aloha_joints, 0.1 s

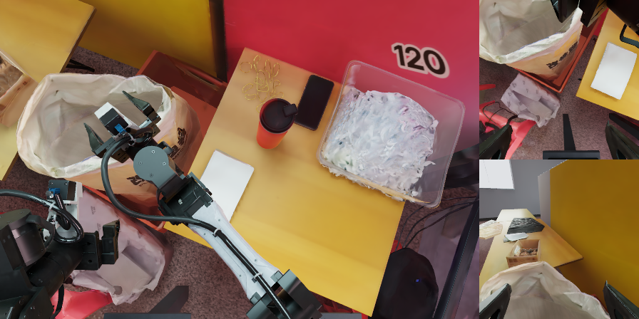R joints 44 129 109 19 1 0, 495 247 305, 73 68 0, 68 -73 1, 91. L joints 12 77 98 -84 6 12, 276 261 313, 47 0 -88, -2 -100 -1, 92. Camera 271 -10 912, 21 0 -98, 0 -100 0
[0.202, 1.344, 1.704, -1.460, 0.100, 0.210, 1.00, 0.764, 2.249, 1.900, 0.338, 0.012, -0.008, 0.99]

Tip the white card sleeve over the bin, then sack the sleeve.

[0.202, 1.344, 1.704, -1.460, 0.100, 0.210, 1.00, 0.765, 2.245, 1.899, 0.343, 0.012, -0.009, 1.00]
